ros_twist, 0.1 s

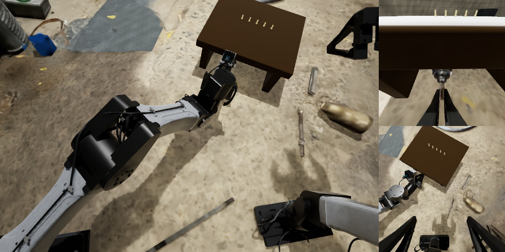R 277 -354 511, 50 -1 -87, -1 -100 1, 95. L 459 -218 225, 82 -49 -30, -52 -86 0, 10. Camera 58 -2 745, 38 -12 -92, -14 -99 7

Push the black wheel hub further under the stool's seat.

right_twist: {linear: {x: 0.000, y: 0.000, z: 0.000}, angular: {x: 0.00, y: 0.00, z: 0.00}}
right_gripper: {position: 0.095}
left_twist: {linear: {x: -0.004, y: -0.001, z: -0.001}, angular: {x: 0.00, y: 0.00, z: 0.00}}
left_gripper: {position: 0.000}
